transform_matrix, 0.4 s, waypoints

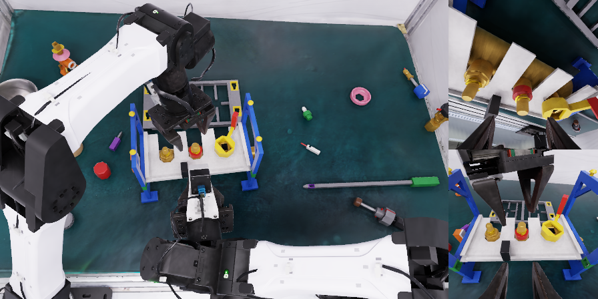R 203 38 139, 94 11 -33, 11 -99 -3, 28. L 304 55 138, -19 -18 -96, 61 -79 3, 52. Camera -14 21 724, 44 -5 -90, -2 -100 5
right matrix: 0.328 0.106 0.939 0.203 0.002 -0.994 0.112 0.038 0.945 -0.035 -0.326 0.139; gripper: 0.028
left matrix: 0.767 0.612 -0.192 0.304 0.585 -0.790 -0.183 0.055 -0.264 0.028 -0.964 0.138; gripper: 0.052

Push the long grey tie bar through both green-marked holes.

right matrix: 0.390 -0.022 0.921 0.241 -0.002 -1.000 -0.023 -0.026 0.921 0.007 -0.390 0.210; gripper: 0.032
left matrix: 0.768 0.611 -0.192 0.304 0.584 -0.791 -0.182 0.055 -0.264 0.028 -0.964 0.138; gripper: 0.053
